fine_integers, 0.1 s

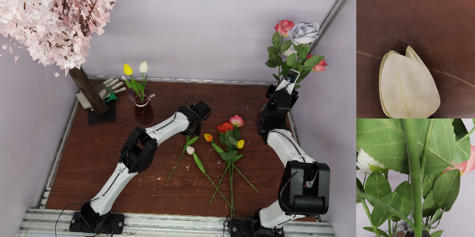R 487 -412 325, 81 -58 3, -58 -81 6, 2. L 426 -45 14, 29 -5 -95, -17 -99 0, 11. Camera -91 4 959, 53 1 -85, 4 -100 1
48717,-41206,32464,18283,-5227,18513,250,42642,-4478,1441,30738,-2566,4677,1067

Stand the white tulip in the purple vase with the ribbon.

49979,-40944,29413,17579,-5431,17008,0,42443,-4262,1034,30834,-2588,4450,0
